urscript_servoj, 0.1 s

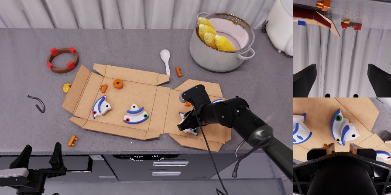R joints 21 80 -53 7 44 -12, 294 -167 81, 37 20 -91, -48 88 0, 32. L joints 1 1 2 -3 10 -2, 185 299 115, 99 1 -10, -2 99 -10, 86. Camera -8 -2 711, 52 -2 -85, -3 -100 0
servoj([0.3721, 1.4008, -0.9319, 0.1169, 0.7682, -0.2115]) # right
rq_move(159) # right
servoj([0.0103, 0.0131, 0.0264, -0.0561, 0.1716, -0.0391]) # left
rq_move(0) # left

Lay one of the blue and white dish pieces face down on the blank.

servoj([0.3749, 1.4329, -0.8988, 0.1243, 0.7151, -0.2302]) # right
rq_move(163) # right
